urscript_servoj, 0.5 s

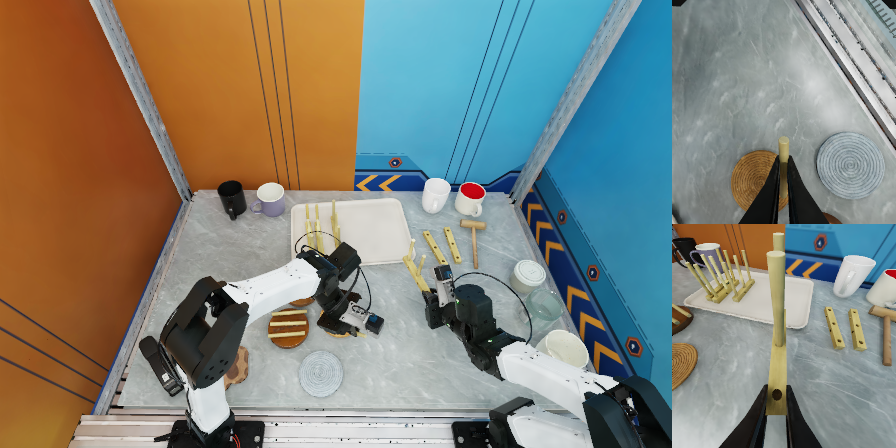R joints 22 67 18 18 2 1, 307 -186 89, 81 29 -51, 34 -94 1, 18. L joints -42 103 73 -50 28 78, 212 7 80, -21 -44 -88, -85 52 -6, 8. Camera -129 51 874, 65 0 -76, 0 -100 0
servoj([0.3824, 1.1625, 0.3088, 0.3086, 0.0328, 0.0148]) # right
rq_move(207) # right
servoj([-0.7306, 1.8023, 1.2684, -0.8806, 0.4854, 1.3628]) # left
rq_move(234) # left

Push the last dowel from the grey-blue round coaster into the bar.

rq_move(255) # right
servoj([-0.6158, 1.8714, 1.3551, -0.6615, 0.8757, 1.0667]) # left
rq_move(255) # left
